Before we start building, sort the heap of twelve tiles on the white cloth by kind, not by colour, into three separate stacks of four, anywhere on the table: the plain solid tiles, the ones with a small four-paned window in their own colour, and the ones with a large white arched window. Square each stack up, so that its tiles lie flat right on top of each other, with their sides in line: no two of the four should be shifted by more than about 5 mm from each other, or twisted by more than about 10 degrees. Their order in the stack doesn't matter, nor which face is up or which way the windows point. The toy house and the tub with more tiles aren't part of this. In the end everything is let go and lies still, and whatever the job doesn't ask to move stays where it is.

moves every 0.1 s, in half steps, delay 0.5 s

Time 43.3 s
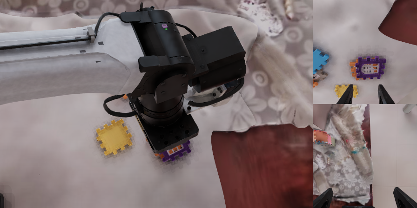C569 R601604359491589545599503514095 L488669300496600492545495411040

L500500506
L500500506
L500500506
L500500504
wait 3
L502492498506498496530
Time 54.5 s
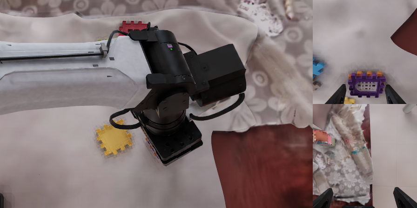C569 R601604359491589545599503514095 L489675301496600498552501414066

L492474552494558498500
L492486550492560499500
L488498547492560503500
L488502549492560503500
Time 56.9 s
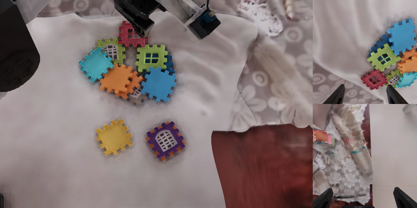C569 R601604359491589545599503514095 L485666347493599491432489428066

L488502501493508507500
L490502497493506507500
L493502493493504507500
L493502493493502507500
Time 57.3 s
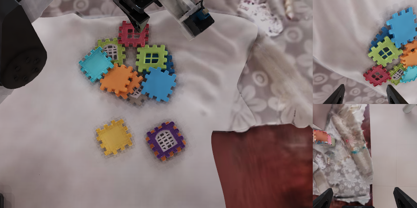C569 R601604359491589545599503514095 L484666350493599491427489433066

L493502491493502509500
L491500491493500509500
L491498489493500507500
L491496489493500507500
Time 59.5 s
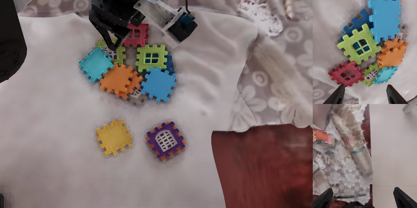C569 R601604359491589545599503514095 L470669342480595478457471415066

L550502558538454475500
L550502556534466475500
L548504554532478472500
L548508554530486472500
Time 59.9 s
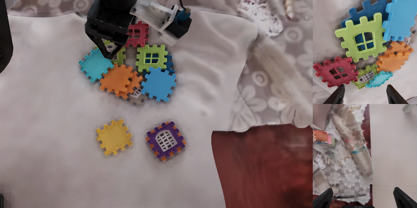C569 R601604359491589545599503514095 L467672341480595477480473406066

L548510554530490472500
L550506554530492472500
L550508554528494472500
L548508554528494472500
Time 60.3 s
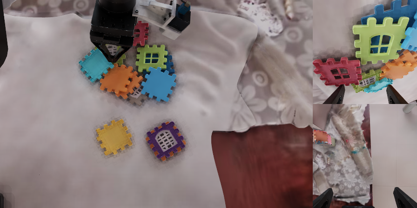C569 R601604359491589545599503514095 L467674342481596479495477403066

L548508554528496474500
L550508554528496474500
L550508554526496474500
L548508554526494474500
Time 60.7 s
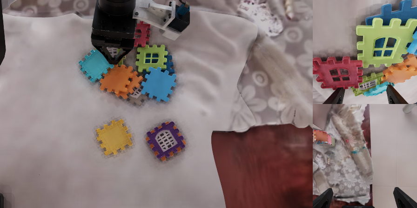C569 R601604359491589545599503514095 L467675342482596479497478402066

L548508554526494474500
L548508554526496474500
L548506554526496476500
L546506552524498476500
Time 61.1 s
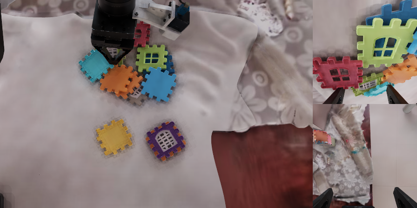C569 R601604359491589545599503514095 L467675342482596480497479402066

L542506548522498480500
L537504541520500482500
L528502532515500487500
L526502530513502489500
L522500526511502491500
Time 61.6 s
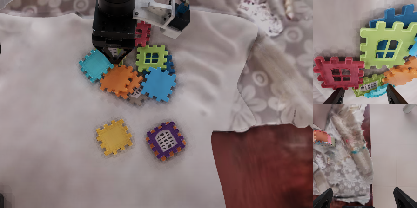C569 R601604359491589545599503514095 L468675343486597482498482402066

L517500519509502493500
L513500515506500494500
L509500509
hold
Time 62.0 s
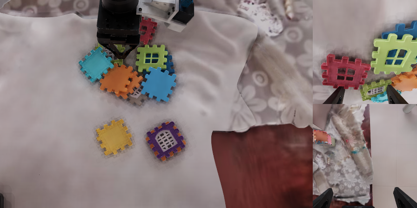C569 R601604359491589545599503514095 L470676345490599486499486401066

L498498498
L494498494
L493498491
L491502491
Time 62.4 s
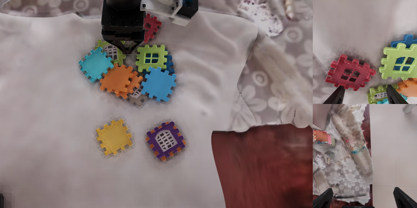C569 R601604359491589545599503514095 L473676348494599491498490400066

L493502491
L494502494
L496502496
L498504498
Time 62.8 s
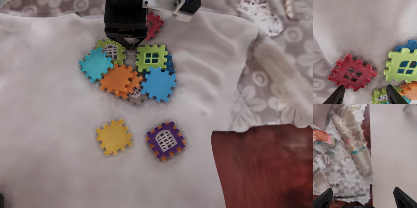C569 R601604359491589545599503514095 L474676349495600493498492400066

hold
hold
L500494500
L500484502
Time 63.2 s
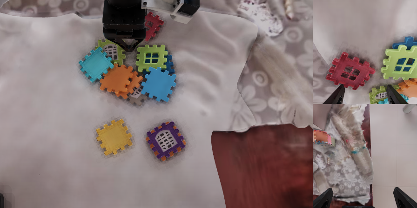C569 R601604359491589545599503514095 L473676348494599491498491400066

L502462502
L500444500
L496456498500486502500
L494474494500470504500
L493486491500456506500
L496486496502448506500
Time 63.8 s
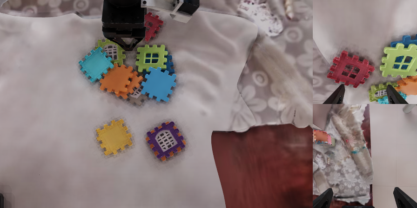C569 R601604359491589545599503514095 L473673349494599491498491400066

L498484498504444504500
L500484500506442504500
L500486500506442504500
L500484500506442504500
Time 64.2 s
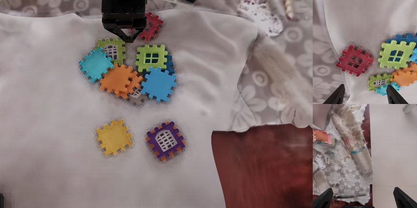C569 R601604359491589545599503514095 L473669349494599491507491401066

L502484500506440502500
L502482502506440502500
L504482502508440503500
L504480502508440503500
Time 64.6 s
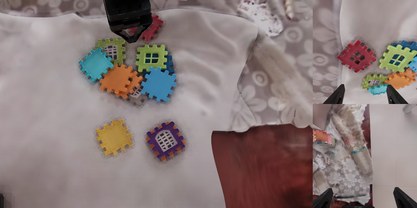C569 R601604359491589545599503514095 L473668349493599490529492405066

L504478502508440503500
L504478500508442503500
L506478500508442503500
L506480498508442503500
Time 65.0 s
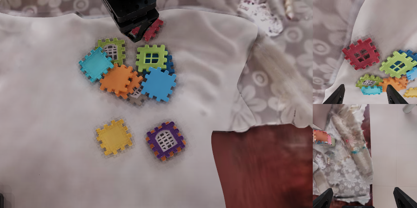C569 R601604359491589545599503514095 L472668348493599489556495417066

L506480498510440503500
L506482496510440503500
L506484496510442503500
L506484496510442503500
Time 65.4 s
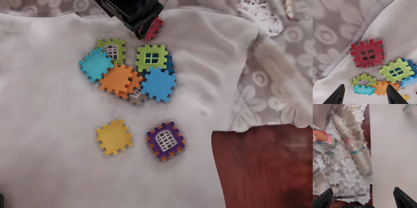C569 R601604359491589545599503514095 L472668348493599489576498435066

L506486496510442503500
L506486494510442503500
L506486494510448503500
L506484494510454503500
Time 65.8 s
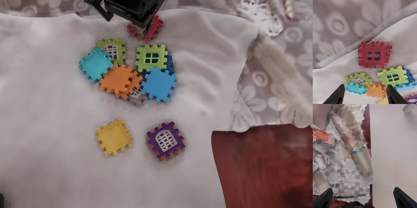C569 R601604359491589545599503514095 L472668348493599489591502458066

L508482495508470501500
L506480496508482499500
L506480496508490499500
L506480496508494499500
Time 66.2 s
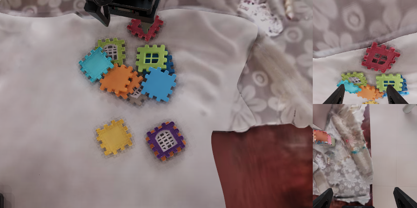C569 R601604359491589545599503514095 L471668348493599488599505484066

L504480496508496499500
L504480496508498499500
L504482500506498498500
L502488504
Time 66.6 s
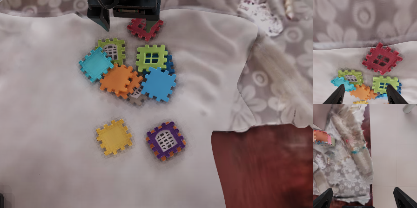C569 R601604359491589545599503514095 L472668347494599488600506496066

L498498504
L498502504
L498502504
hold
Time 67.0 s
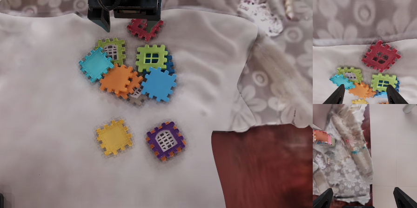C569 R601604359491589545599503514095 L473666346495599490600505497066

hold
hold
L505502508502516498500
L511502515504532496500
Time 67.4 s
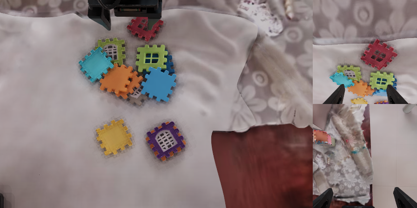C569 R601604359491589545599503514095 L473666347495599491600505498066

L520508526506546494500
L527514534509554493500
L528530532507556493500
L522550524504558496500
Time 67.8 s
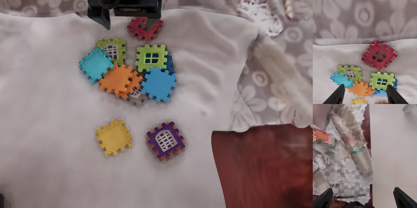C569 R601604359491589545599503514095 L473666347495599491600505498066

L515554513500544500500
L509554507500540500500
L506556500500536502500
L502550496498528502500
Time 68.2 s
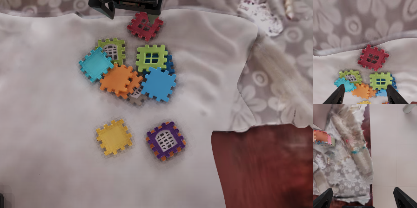C569 R601604359491589545599503514095 L476664351498600498597501477066

L504542498498520502500
L506538502498512500500
L506540500498508500500
L502544496496506502500
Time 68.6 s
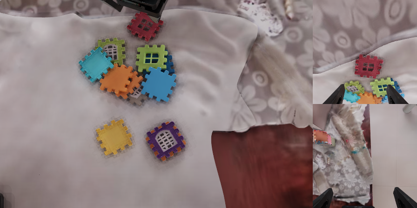C569 R601604359491589545599503514095 L477668353499600500591501460066

L502544496496506502500
L502542496496506502500
L502538496496506502500
L500536496496506504500
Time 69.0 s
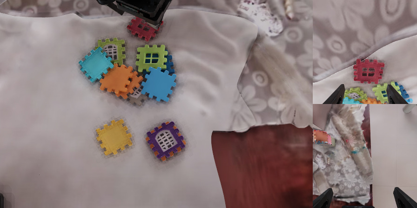C569 R601604359491589545599503514095 L477670353499600501589501454066

L500532494496506504500
L500532494496504504500
L500532494494504504500
L500532494494504504500
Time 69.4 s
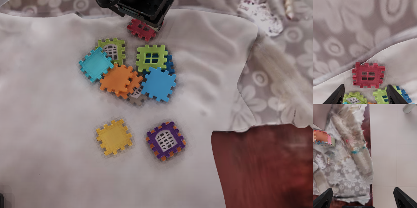C569 R601604359491589545599503514095 L477672353500600501589501454066

L498530494494504504500
L500520494
L502508496
hold
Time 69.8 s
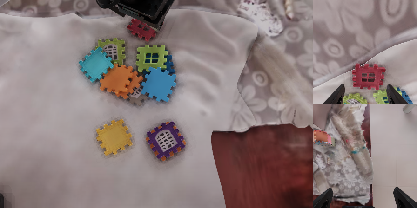C569 R601604359491589545599503514095 L477673353500600502589501454066

hold
hold
hold
L500500498500500500476
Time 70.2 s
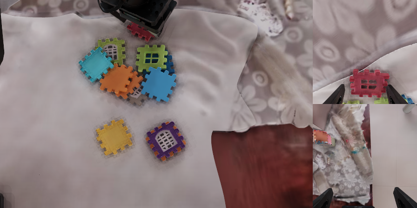C569 R601604359491589545599503514095 L477676353498600499588502452066

L500500500500500500476
L498500500500500500488
L498500500500500500492
L498500500500500500492
L498500500500500500492
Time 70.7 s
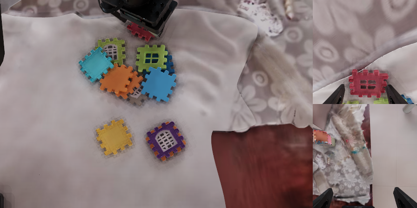C569 R601604359491589545599503514095 L477676353498600499588502452055

L498490500
L498480500
L498458500
L502434502
L485428481502512498490
L469432459502522496490
L464444451502524498490
L468448451506526494490
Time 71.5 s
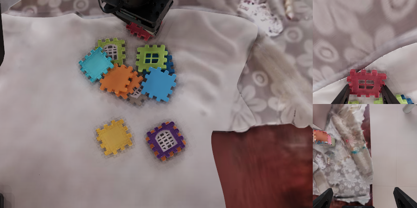C569 R601604359491589545599503514095 L477676353498600499588502452050

L472456454509528491490
L462468443509528491490
L479468466509522491490
L482470470511522489490
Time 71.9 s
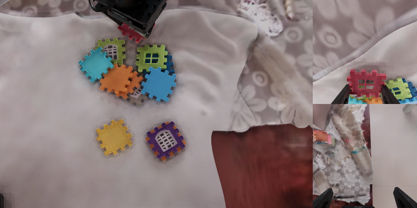C569 R601604359491589545599503514095 L471671346494600495584502446050

L481474466513524489490
L464480447511528491490
L479474466509520491490
L482476470511522489490
